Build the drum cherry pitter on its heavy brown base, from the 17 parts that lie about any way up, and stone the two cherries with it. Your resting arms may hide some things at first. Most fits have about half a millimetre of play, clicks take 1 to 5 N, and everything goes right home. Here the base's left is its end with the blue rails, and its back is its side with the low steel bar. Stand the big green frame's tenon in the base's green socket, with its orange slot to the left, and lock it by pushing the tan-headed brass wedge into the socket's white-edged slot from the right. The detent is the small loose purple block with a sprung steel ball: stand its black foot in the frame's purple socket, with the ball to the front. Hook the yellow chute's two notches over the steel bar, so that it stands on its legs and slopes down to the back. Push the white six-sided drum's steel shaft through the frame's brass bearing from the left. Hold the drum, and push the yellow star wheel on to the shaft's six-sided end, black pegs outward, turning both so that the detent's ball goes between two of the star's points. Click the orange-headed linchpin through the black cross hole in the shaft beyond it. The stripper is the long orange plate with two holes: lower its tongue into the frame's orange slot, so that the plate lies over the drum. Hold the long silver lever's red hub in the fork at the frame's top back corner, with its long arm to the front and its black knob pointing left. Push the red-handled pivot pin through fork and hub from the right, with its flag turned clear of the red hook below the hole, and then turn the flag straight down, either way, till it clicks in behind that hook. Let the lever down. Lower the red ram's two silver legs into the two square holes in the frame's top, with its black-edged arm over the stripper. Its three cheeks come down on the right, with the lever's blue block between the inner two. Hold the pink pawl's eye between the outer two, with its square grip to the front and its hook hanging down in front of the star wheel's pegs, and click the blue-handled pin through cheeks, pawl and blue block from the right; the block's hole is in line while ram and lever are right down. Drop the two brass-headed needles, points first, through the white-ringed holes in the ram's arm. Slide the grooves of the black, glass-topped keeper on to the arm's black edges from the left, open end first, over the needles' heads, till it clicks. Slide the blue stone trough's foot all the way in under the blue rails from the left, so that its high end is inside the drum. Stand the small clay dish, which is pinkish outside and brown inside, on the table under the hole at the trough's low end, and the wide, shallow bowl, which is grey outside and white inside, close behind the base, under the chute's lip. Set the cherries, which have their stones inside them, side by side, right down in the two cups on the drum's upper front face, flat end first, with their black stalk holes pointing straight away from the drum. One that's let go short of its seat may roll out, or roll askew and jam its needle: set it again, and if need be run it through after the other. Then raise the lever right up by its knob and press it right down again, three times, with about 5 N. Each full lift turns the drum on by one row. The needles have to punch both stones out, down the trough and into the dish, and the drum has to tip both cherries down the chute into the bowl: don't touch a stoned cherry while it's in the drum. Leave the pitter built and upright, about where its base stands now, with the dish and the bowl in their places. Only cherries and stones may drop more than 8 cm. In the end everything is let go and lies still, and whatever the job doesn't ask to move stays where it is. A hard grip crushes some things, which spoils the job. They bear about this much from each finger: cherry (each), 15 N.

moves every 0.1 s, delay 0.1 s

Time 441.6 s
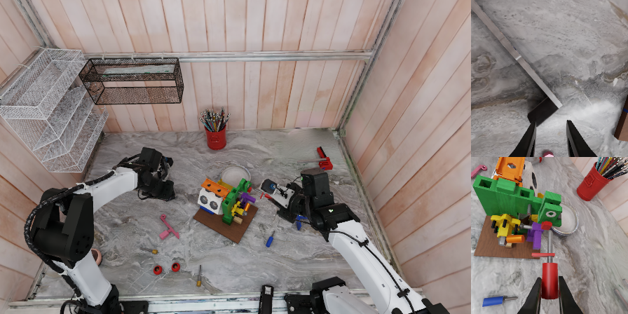C551 R530674351447565555545467583016 L438708372516595528598487487030

L493478526526441513500
L495479528530446510500
L491491528525462507500
L488501526518475506500
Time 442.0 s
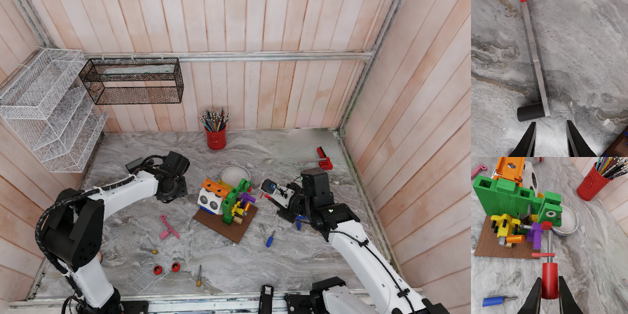C551 R530674351447565555545467583016 L443707374491589545596496529030

L483502524512485505500
L481501520509490506500
L482496517507493505500
L482493515507494506500
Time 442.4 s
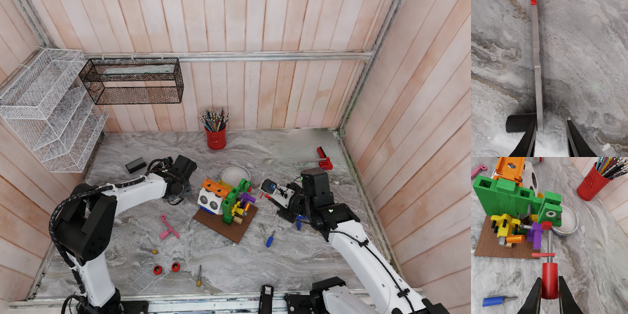C551 R530674351447565555545467583016 L443710377487587547593495535030

L483491513507494506500
L485491512507495506500
L485492511506495506500
L485492511506495506500
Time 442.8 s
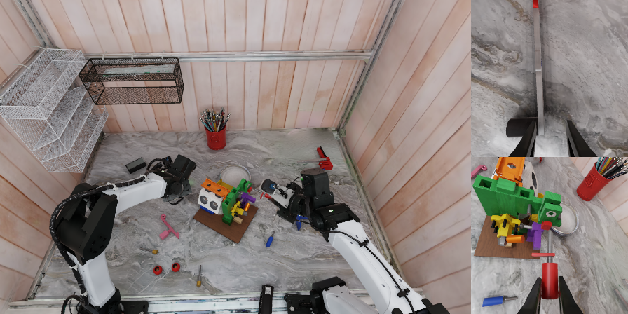C551 R530674351447565555545467583016 L442710378487587548593495536030

L485492510506495506500
L485492510506495506500
L485492510506495506500
L485492510506495506500
L485492510506495506500
L486493509505495505500
L488494507504496504500
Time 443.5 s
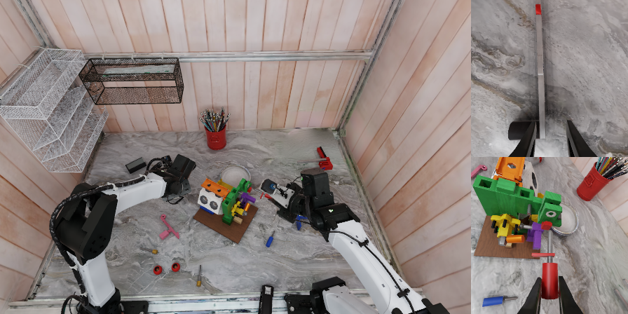C551 R530674351447565555545467583016 L440709379484585550592496538030

L492496505503498503500
L495497503502498502500
L496497502
L496498502
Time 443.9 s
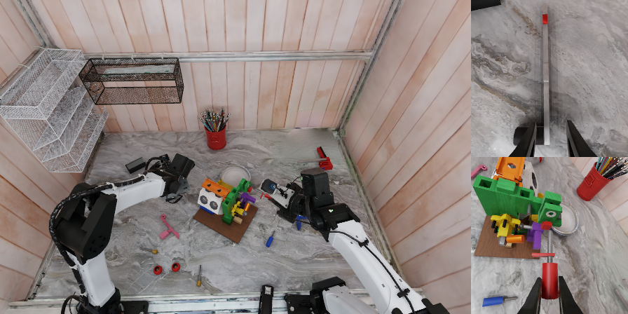C551 R530674351447565555545467583016 L439709380482584551592496539030

L497498502
L497498501
L497498502
L497498502
L497498502
L497498502
L497498501
L497498501
L498498501
L499498501
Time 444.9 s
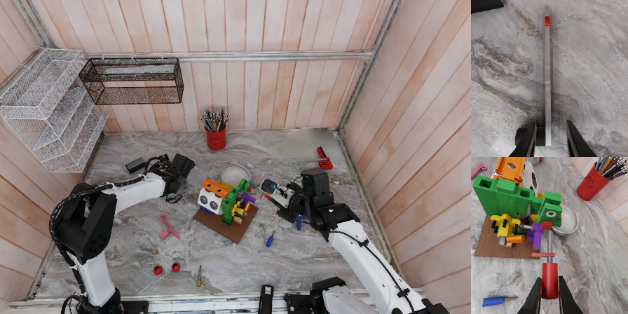C551 R530674351447565555545467583016 L439708380481584551592497540030

L499498501
L498505505
L498510509502500500500
L498513511
L498512510
L498510507
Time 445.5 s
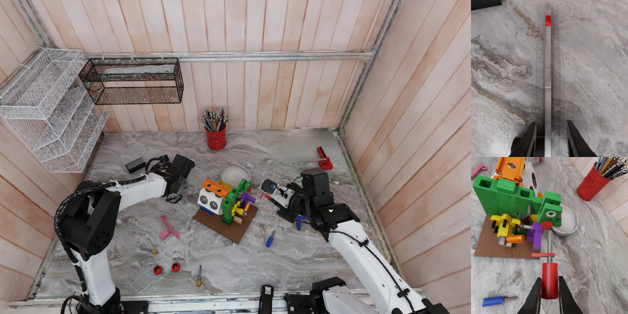C551 R530674351447565555545467583016 L438712382480583552591496541030

L497510505501501500500
L497510503
L497509501
L497509500498501501500
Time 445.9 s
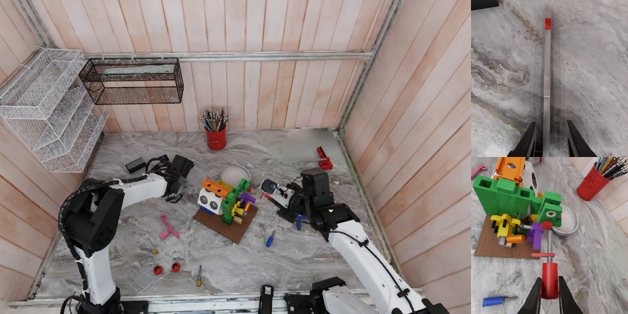C551 R530674351447565555545467583016 L437714384480582553591495542030

L496510500
L496509499
L498506500
L500504499
